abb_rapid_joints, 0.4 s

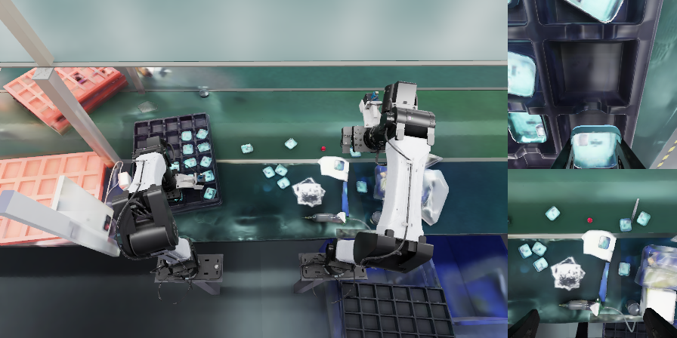R joints -12 78 96 -84 -6 -11, 277 -273 305, 44 1 -90, 0 -100 -1, 95. L joints 15 86 54 -59 0 95, 227 291 70, -1 0 -100, -98 -18 1, 37. Camera -150 35 929, 49 -2 -87, -1 -100 1
T_ROB_R: MoveAbsJ [-12.5,77.6,96.4,-83.5,-5.5,-11.1], vmax, fine, tool0;
T_ROB_R: g_MoveTo 94.6;
T_ROB_L: MoveAbsJ [15.0,85.6,53.6,-58.9,0.0,94.6], vmax, fine, tool0;
T_ROB_L: g_MoveTo 37.1;

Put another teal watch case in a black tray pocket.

T_ROB_L: MoveAbsJ [15.6,85.5,53.4,-58.3,-0.2,94.6], vmax, fine, tool0;
T_ROB_L: g_MoveTo 0.0;
